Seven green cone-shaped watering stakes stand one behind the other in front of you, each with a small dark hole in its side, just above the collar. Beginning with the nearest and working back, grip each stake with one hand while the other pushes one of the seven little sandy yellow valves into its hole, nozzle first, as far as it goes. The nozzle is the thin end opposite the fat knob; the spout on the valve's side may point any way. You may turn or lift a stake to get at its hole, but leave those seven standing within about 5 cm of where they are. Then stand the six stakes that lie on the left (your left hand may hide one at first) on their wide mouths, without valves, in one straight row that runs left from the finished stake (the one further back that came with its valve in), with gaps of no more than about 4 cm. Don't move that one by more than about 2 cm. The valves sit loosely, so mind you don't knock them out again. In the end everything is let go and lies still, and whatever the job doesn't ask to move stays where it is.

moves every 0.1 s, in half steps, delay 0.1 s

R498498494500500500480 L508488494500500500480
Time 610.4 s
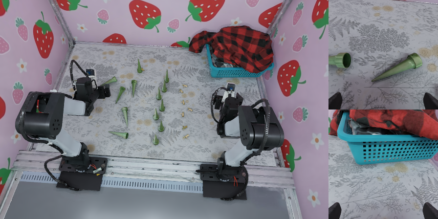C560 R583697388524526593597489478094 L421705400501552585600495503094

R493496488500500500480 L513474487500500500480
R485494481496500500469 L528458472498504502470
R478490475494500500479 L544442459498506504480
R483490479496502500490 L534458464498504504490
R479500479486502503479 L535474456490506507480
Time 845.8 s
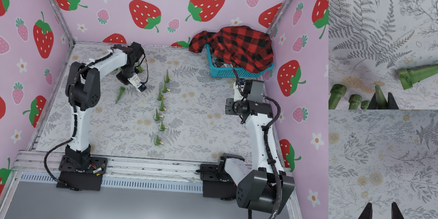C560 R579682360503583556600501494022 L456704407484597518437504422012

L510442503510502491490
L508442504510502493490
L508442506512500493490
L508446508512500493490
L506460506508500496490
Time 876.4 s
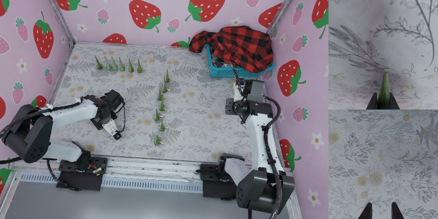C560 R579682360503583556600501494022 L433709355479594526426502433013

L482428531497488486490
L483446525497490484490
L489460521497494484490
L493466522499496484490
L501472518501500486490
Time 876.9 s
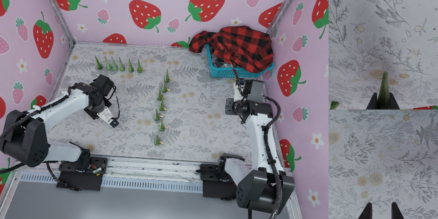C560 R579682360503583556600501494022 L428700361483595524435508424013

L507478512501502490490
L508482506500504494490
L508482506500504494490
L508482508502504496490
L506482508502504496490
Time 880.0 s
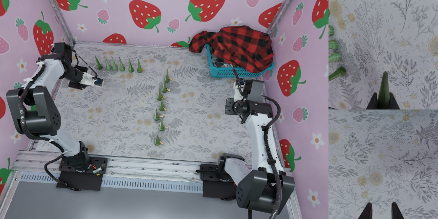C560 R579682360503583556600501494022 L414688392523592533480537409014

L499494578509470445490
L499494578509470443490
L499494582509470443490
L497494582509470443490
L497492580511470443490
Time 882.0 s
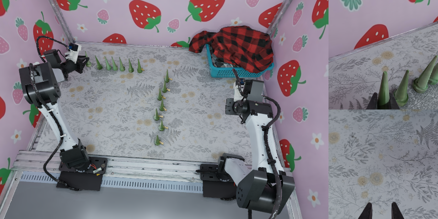C560 R579682360503583556600501494022 L400698440549530582586502449014

L497546518513484479490
L503538510511490489490
L508518506512496495490
L510506503510498499490
L512506499508500500490
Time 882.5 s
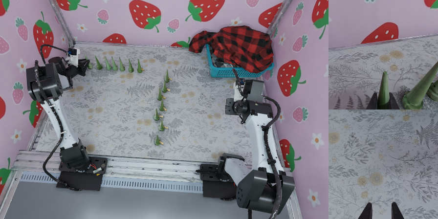C560 R579682360503583556600501494022 L397705443544522587590493457013

L512510499506500500490
L514512497
L514514497
L512514497
L506508500
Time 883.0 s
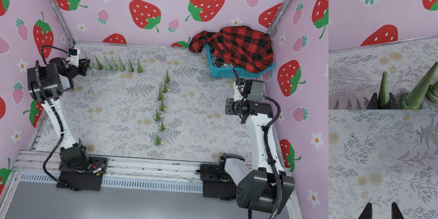C560 R579682360503583556600501494022 L399706443544521587590493457013

L500502500502500502518
L500504500502500500518
L498498492500500500515
L493494486
L487484477
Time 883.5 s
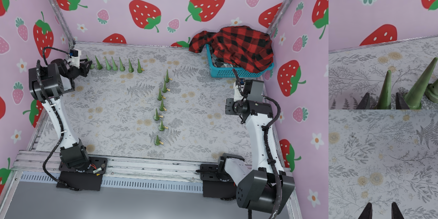C560 R579682360503583556600501494022 L399707443544520588590494457030

L482468471
L478446463
L472422460508502504500
L467392454512502505500
L469380450510504505500
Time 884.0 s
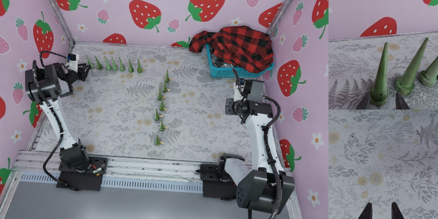C560 R579682360503583556600501494022 L396706435542522588591491459030

L475396451508506504500
L481416457504506504500
L492452470500508502500
L501474478498508500500
L505482486498506500500
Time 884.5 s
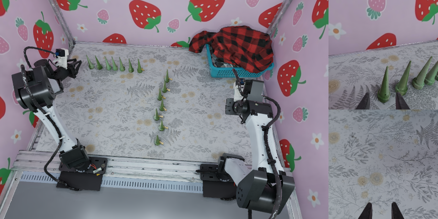C560 R579682360503583556600501494022 L392693430542519589591493458030

L503478488
L501476490
L502474492502504504500
L500474494504504504500
L498480494
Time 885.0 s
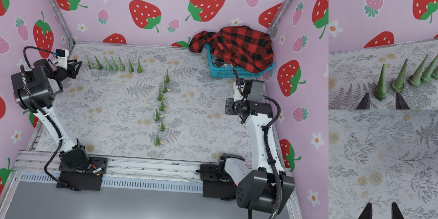C560 R579682360503583556600501494022 L392693429544520588590492457030

L498492498
hold
hold
hold
hold
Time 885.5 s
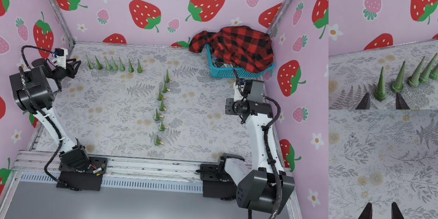C560 R579682360503583556600501494022 L392691428544520587590494456030

hold
hold
hold
hold
hold
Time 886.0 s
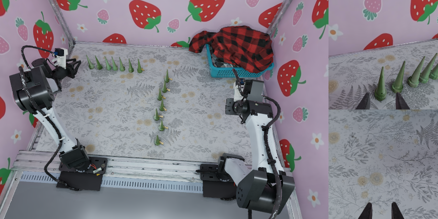C560 R579682360503583556600501494022 L392691428544520587590494456030

hold
hold
hold
hold
hold
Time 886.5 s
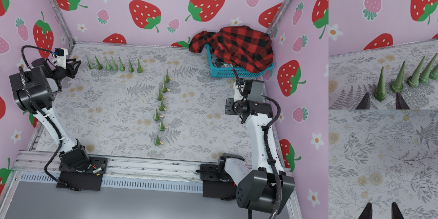C560 R579682360503583556600501494022 L392691428544520587590494456030

done
